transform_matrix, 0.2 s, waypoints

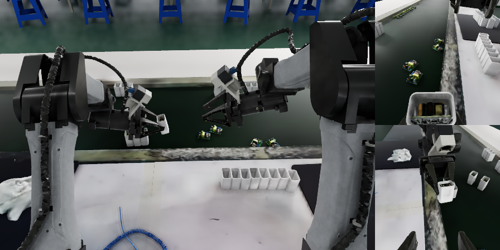R 416 -51 169, 14 93 -34, 99 -15 0, 44. L 455 85 97, 10 -96 -25, -99 -12 7, 35. Camera -109 11 573, 76 -1 -65, -2 -100 -1
right matrix: 0.048 0.988 0.144 0.416 0.332 -0.152 0.931 -0.051 0.942 0.003 -0.336 0.169; gripper: 0.044
left matrix: 0.095 -0.991 0.099 0.455 -0.239 -0.119 -0.964 0.085 0.966 0.068 -0.248 0.097; gripper: 0.035

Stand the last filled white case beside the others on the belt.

right matrix: 0.120 0.984 0.130 0.407 0.409 -0.168 0.897 -0.069 0.905 -0.054 -0.423 0.163; gripper: 0.045
left matrix: 0.102 -0.974 0.200 0.480 -0.289 -0.221 -0.931 0.114 0.952 0.038 -0.305 0.102; gripper: 0.029
